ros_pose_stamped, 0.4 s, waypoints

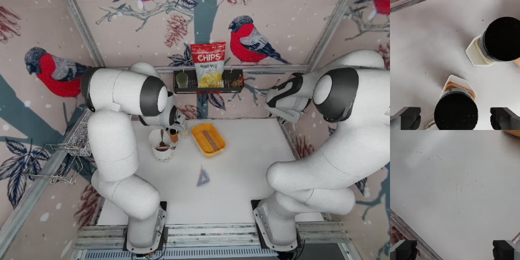R 459 -415 210, 0 1 -100, 72 70 1, 73. L 465 211 111, 0 0 -100, -34 -94 0, 67. Camera -210 69 894, 65 0 -76, -1 -100 -1
right_pose: {position: {x: 0.4595, y: -0.4149, z: 0.2095}, orientation: {x: -0.388, y: -0.921, z: -0.003, w: 0.000}}
right_gripper: {position: 0.0734}
left_pose: {position: {x: 0.4645, y: 0.2112, z: 0.1111}, orientation: {x: -0.985, y: 0.175, z: 0.002, w: 0.000}}
left_gripper: {position: 0.0669}

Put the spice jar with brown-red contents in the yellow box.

right_gripper: {position: 0.0741}
left_pose: {position: {x: 0.4653, y: 0.2105, z: 0.0996}, orientation: {x: -0.984, y: 0.176, z: 0.001, w: 0.000}}
left_gripper: {position: 0.0664}
